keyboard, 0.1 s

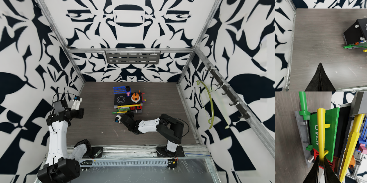R -67 784 414, -20 43 88, -4 -90 43, 11. L -403 682 366, 6 78 62, 100 0 -9, 0. Camera 891, 1 77 63, 100 -1 0

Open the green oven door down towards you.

R> a1 f2 s2 k3 q1 l1 z15
